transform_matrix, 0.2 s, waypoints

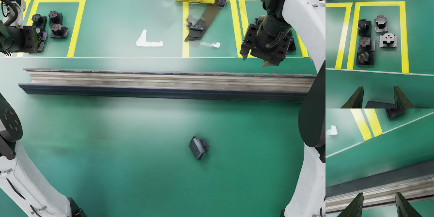R 435 -187 104, 12 5 -99, -34 -93 -9, 49. L 495 435 116, 62 8 -78, 4 -100 -6, 45. Camera -5 1 699, 44 7 -89, 4 -100 -6
right matrix: 0.931 -0.344 0.122 0.435 -0.352 -0.935 0.052 -0.187 0.096 -0.091 -0.991 0.104; gripper: 0.049
left matrix: 0.785 0.045 0.617 0.495 -0.004 -0.997 0.078 0.435 0.619 -0.064 -0.783 0.116; gripper: 0.045

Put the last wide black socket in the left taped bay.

right matrix: 0.860 -0.508 0.052 0.393 -0.510 -0.852 0.117 -0.159 -0.015 -0.127 -0.992 0.109; gripper: 0.053
left matrix: 0.786 0.044 0.617 0.495 -0.006 -0.997 0.078 0.435 0.619 -0.065 -0.783 0.116; gripper: 0.046
